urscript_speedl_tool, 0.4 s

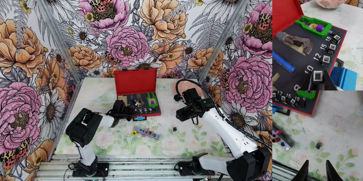R 272 695 393, -14 94 31, 91 0 42, 32. L -1 814 497, 70 51 50, 59 -1 -81, 21. Camera 881, 1 76 65, 100 -1 0

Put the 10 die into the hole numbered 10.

speedl(in_tool([0.000, 0.000, 0.000, 0.00, 0.00, 0.00]), a=5) # right
rq_move(168) # right
speedl(in_tool([-0.016, 0.002, 0.010, 0.00, 0.00, 0.00]), a=5) # left
rq_move(255) # left
